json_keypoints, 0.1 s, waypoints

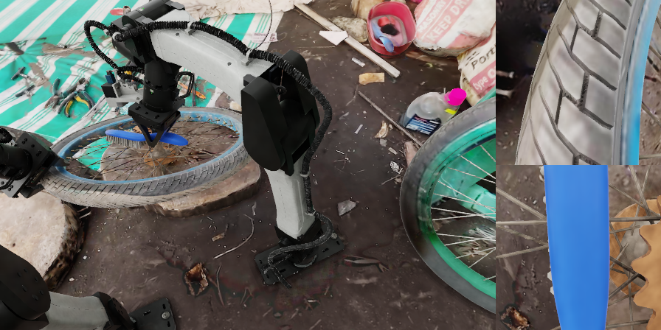R 293 7 204, -9 36 -93, 69 -65 -33, 19. L 315 213 181, 31 -26 -92, 40 -84 37, 47. Camera -135 -16 694, 50 -22 -84, -41 -91 -1
{"right": {"points": [303.8, -37.1, 315.5, 279.1, 19.3, 210.7, 306.0, -6.0, 198.0]}, "left": {"points": [278.6, 244.2, 290.6, 328.7, 185.4, 192.9, 302.2, 241.5, 168.3]}}

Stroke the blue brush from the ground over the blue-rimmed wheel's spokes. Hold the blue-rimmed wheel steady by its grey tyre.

{"right": {"points": [306.3, -39.8, 313.5, 289.3, 7.7, 204.1, 302.9, -5.7, 198.0]}, "left": {"points": [279.6, 243.7, 290.9, 327.9, 187.4, 191.8, 304.2, 239.2, 169.6]}}
